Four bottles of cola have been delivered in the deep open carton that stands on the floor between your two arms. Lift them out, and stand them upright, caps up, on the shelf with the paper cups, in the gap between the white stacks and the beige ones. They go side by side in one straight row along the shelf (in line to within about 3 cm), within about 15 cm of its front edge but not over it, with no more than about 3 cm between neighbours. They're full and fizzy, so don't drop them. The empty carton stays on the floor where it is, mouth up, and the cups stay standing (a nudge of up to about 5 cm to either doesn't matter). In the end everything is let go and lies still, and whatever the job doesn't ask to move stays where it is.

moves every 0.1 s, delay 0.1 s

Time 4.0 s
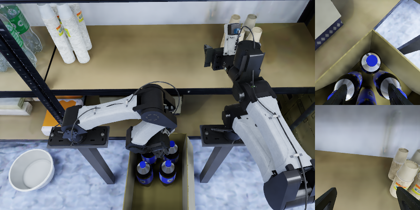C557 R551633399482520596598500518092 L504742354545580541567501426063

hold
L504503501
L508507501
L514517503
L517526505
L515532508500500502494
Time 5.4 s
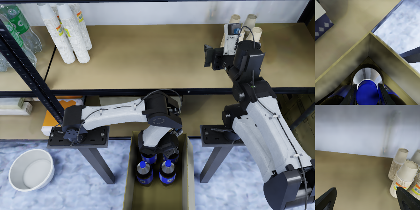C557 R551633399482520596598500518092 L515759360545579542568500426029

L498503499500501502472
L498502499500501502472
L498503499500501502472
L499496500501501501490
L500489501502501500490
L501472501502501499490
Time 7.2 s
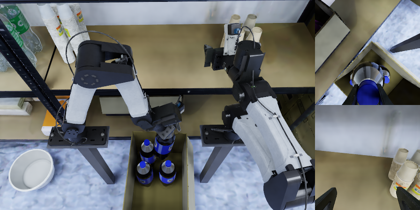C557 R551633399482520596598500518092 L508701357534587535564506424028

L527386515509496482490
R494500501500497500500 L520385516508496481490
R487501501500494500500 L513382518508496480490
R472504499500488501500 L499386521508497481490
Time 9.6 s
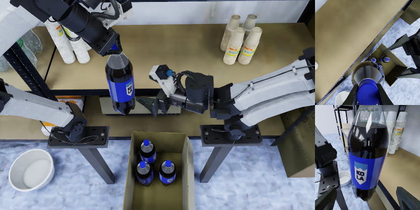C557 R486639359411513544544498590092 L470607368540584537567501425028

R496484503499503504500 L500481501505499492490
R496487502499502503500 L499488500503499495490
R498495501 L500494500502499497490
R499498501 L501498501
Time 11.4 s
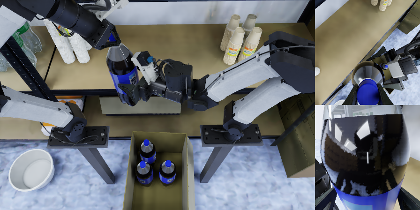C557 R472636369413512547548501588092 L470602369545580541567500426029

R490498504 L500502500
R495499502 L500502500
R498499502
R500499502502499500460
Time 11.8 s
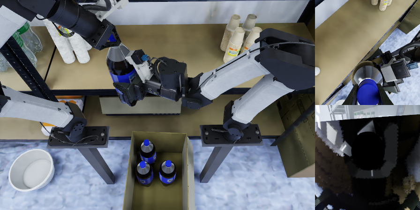C557 R469636369412512546547501588092 L470602369544580541567500426029

R500499502502499500460
R499498500502498500460
R499498498502497500460
R499498498502497500460
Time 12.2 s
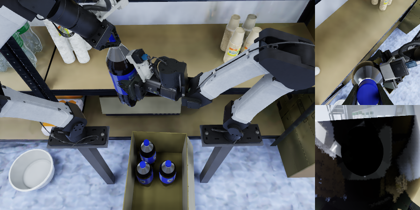C557 R470636371413512547548501588077 L470603369544580541568500426029

R499499498 L501501499500501501532
R499499497 L501501499499501501532
R499499497 L500502499499501501525
R501483500501501506490 L498512497496501506500
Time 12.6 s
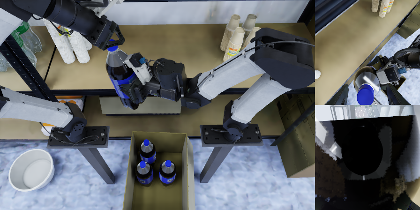C557 R470644369412522543543497590077 L471599369548575544568500427059

R499468504502503511490 L499514497495501506500
R499468505502503511490 L500512498496501505500
R502472509502503509490 L496507492497501504500
R505477512501503507490 L492505485498502503500
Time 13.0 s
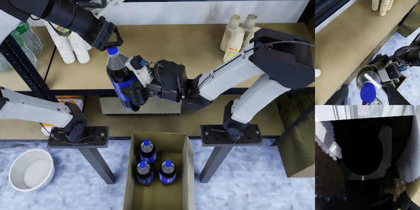C557 R470641369411517543543498590077 L469601368546578542568500426059

R512484522500503505490 L501519479500503500500
R517489530500502503490 L512535477502504498500
R525492537 L522554478501503498500
R530496540 L528564482501501498500
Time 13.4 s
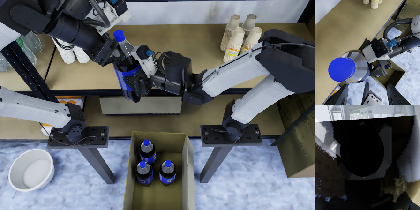C557 R476635382414512549550500587077 L476613359552577537557500418059

R533500539499497500490 L534566484
R534503536499495499490 L538566484499496501500
R533505530499494499490 L541563484499494501500
R531505526499493499490 L541564483498494503500
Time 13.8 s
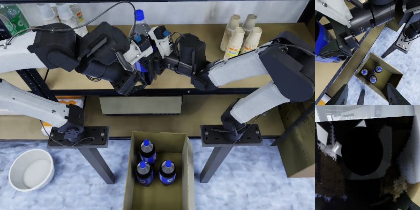C557 R490635400417511555556501583077 L492634352555576535555499416059

R528504521499493499490 L538566480498493504500
R525505518499494499490 L536567478498493504500
R520507515499495499490 L532567476498492503500
R516509514498495499490 L527570476499491504500
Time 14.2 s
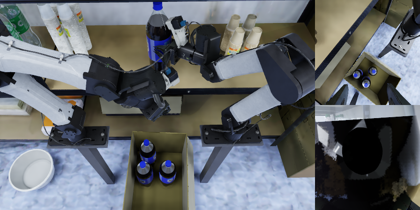C557 R502635408419511557558501582077 L508656343551579534556499417059

R511512510498495500490 L518574475499491504500
R507515508498495500490 L511576476500491503500
R501515503498495500490 L501577477501491503500
R498518499496495499490 L494578478501491502500
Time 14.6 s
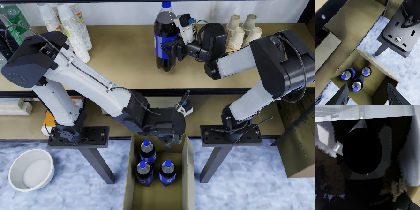C557 R505636412419509558558501581077 L515677334548581534559499419059

R497517497496495499490 L484578481502491502500
R497515496496496499490 L476578484502492502500
R499514497496497499490 L467576490503492501500
R499515497495497498490 L461574494503492500500
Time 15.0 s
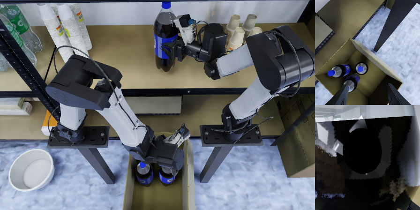C557 R504637412418508556557500582077 L511704325546581535562499421059

R499515497495497498490 L460574503504492500500
R499515497495497498490 L463575510504492500500
R499513497495498499490 L479569520504493500500
R500510498496499499490 L494562525504495500500
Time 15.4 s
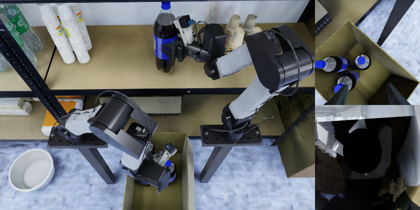C557 R504639412417510555555502583077 L500730324544581539565501424059

R500506498 L507543520503497499500
R500504498 L507530519504498500500
R500503499 L501515513504500501500
R501503499 L499507508503501501500
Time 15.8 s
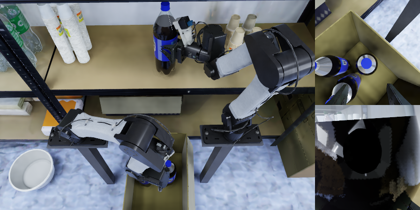C557 R504639412417511554555502584077 L503742329544580540567500426059

R500503499 L497503507
R500503499 L497502506
L496502506
L496502506
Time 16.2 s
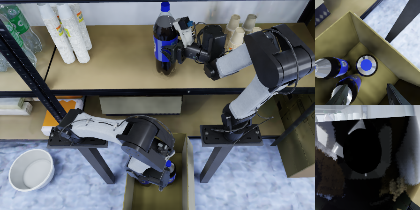C557 R504640411417512554555503584077 L503742329545580540566501425059

L497502505
L498501504
L499500503
hold
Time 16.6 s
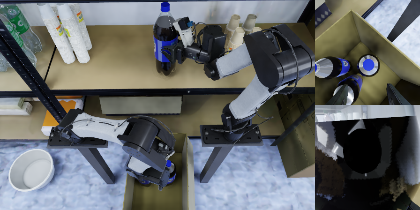C557 R504640411417512554555503584077 L503742330544580541567502425059

hold
hold
hold
hold
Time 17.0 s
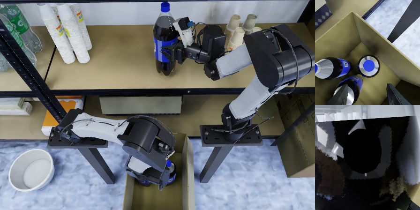C557 R504640411417512554555503584077 L503742330544579542567502426059

R500502500 L502507501
R500504500 L505513502
R500507500499500500490 L508527506
R500507500 L513536509
R500505500499500499516 L513537510500501501495
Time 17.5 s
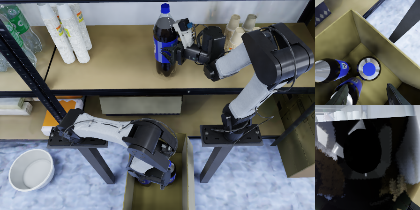C557 R504642411417512554555503584077 L505750332545579543568501427059

R500501500499500500516 L512533510500501502495
R500501500499500500514 L511523504499502501494
R501515499494500498500 L508516502498503501500
R501522499491500497500 L505509498498503501460
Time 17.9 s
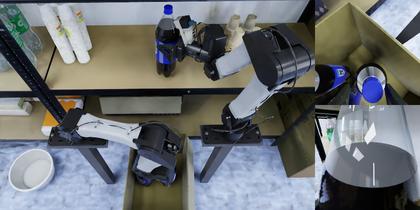C557 R504636412416505554554498584091 L509759337544578544569502427042

R501523499491501496500 L502505497498502502460
R502522499491501497500 L499503496498502502468
R502515500495501498500 L498503496498502502472
R501513500496501498500 L498503496498502502472
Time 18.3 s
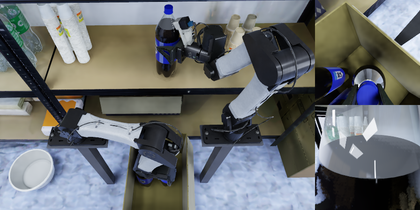C557 R504639411416509554554501584091 L510759337545578544568502427029

R502510500496501498500 L498503496498502502472
R508506495 L499496497499501501490
R513500491 L501489499500501499490
R527493480502500501500 L504471498
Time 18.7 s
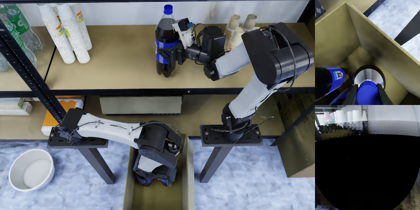C557 R507642411418513555556504583091 L509759336545578543568502426028

R536489470503499501500 L504454499501501498490
R533485459503494501500 L507429500502500497490
R523482451504489500500 L520408501504499492490
R508484454505486500500 L533394502505498487490
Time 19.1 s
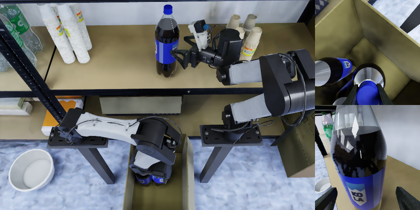C557 R519638403418513556557506582091 L502749336537584539565506425028

R498490460506485500500 L534392501505498486490
R495499474503488500500 L530394503505498486490
R497504484501492500500 L525396504505497487490
R498505490500495500500 L522397505505497487490
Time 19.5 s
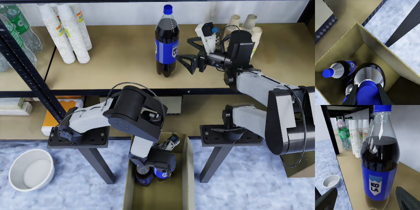C557 R519633395412509547548503588091 L505719335537584539565507424028

R498506493 L521397505505497487490
R499506494 L524395504504497485490
R500506495 L527393504504497484490
R500504496 L526392505503497483490
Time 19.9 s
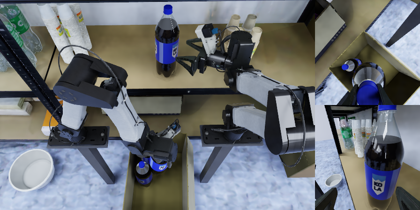C557 R519635393411510545546503589091 L502695336533585540564511424028

R500501498 L526391507503497482490
L518390514502497481490
L511391520502498481490
L498397530503498482490
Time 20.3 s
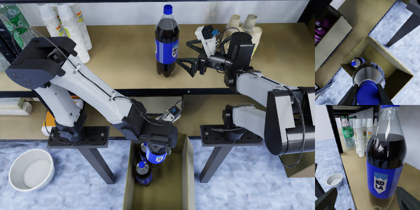C557 R519635393411510545545503589091 L499671339534586539566508425028

L489405536504499483490
R493502497 L480413541504499484490
R487503495499501499500 L475417543505500485490
R473506486497501498500 L474418544505501485490
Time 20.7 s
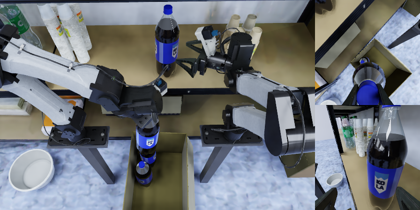C557 R515635390410510542543502590091 L485655351533586539569507428028

R463507481496503498500 L473417543505503485490
R460510473495506498500 L476411539505504485490
R463511471494510498500 L478406534506506486490
R468507472496513500500 L486401526507507487490
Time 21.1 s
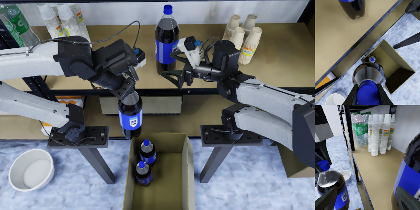C557 R501638376407514533534503594091 L473639363531587538572505431028

R472501475498516501500 L492398519507509486490
R474495480500517502500 L501404511508509486490
R473489485502518502500 L506414506508508486490
R481491494502518502500 L508431501507506487490
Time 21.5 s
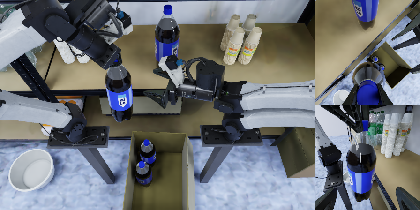C557 R488640359407514533534500594091 L469615369534586537569504428028

R488486500502516503500 L506444500506504488490
R495479508501514505500 L505458499506503488490
R497476510500511506500 L503466499507502488490
R497478508500508506500 L502469499507501488490
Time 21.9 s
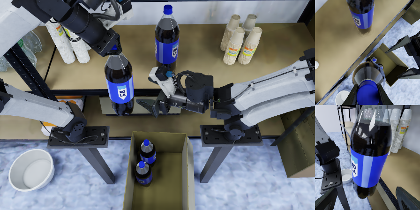C557 R486640359411515542542497591091 L470610369536587535567502426028

R496480505500505506500 L502469500507500488490
R495481503499503506500 L502469500507500488490
R495481502499503506500 L502469500507500488490
R496485501499502505500 L501472499506500489490
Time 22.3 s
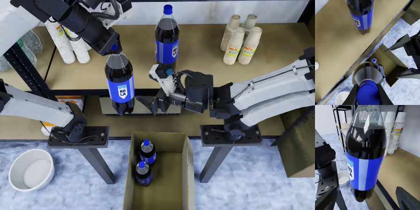C557 R486637360412512545545499589091 L470607369539584537567502426028

R498491501500501503500 L500479499505500492490
R499496501 L500487499503500494490
L501494500501500497490
L502498500
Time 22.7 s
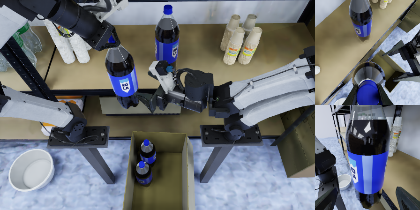C557 R485636360412511546546500589091 L470603369544581540567501426028

hold
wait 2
R495500503
R491500506
R480501511
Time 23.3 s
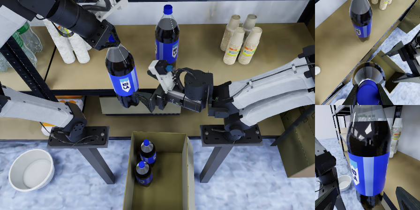C557 R483635361412509547547500588091 L470603369544580540567501426028

R473502517
R470503516
R471504514500497498500
R476504510500497498500
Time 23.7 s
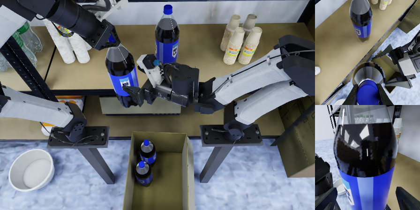C557 R473635367413510548548501588091 L470602369544580540567501426028

R480503508500497498500
R487503505500497498500
R491502504
R495502502
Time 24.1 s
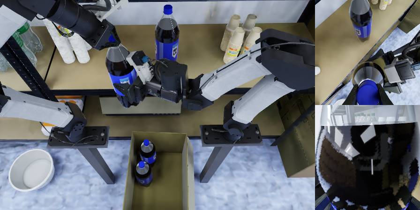C557 R469635368412511547547501588091 L470603369544580540567501426028

R498502501
R499502501501499499460
R500503501501499499460
R499502499501498499460
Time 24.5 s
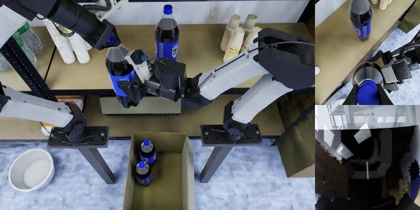C557 R469635369413511547548501588077 L470603369544580540567500426028

R499502498501498499460
R499502498501498499460
R499502498 L500501500500500500532
R499502498 L500501500500500500532
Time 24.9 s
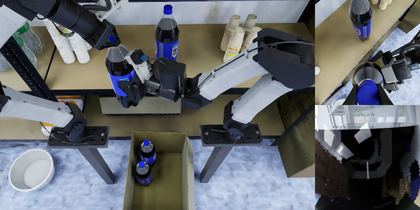C557 R469635369413511547548501588076 L470602369545580541567500426034

R499502498 L499502500500500501525
R501482500502500506490 L493522496495500509500
R499464504503502512490 L496525497494500510500
R498464505503502512490 L498521499495500508500
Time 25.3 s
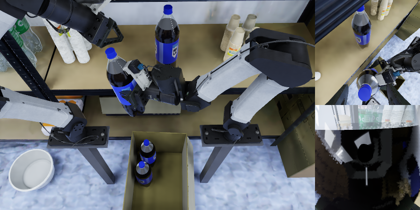C557 R469643367412520543543498590076 L470599369548576543567500426059

R505470506502502510490 L493513494497500505500
R511478508501502507490 L490505489
R525487511501502504490 L492513491504500495500
R537496512 L495523495508501488500
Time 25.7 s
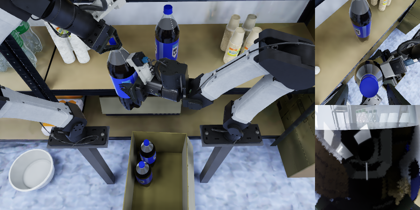C557 R473634371412510546546500589076 L469604367549576542567499425059

R552506513 L500539504512501484533
R559512514498498497490 L506550510513501484533
R561511512499496497490 L505556517513499487515
R558506509499494499490 L502558522513498490500
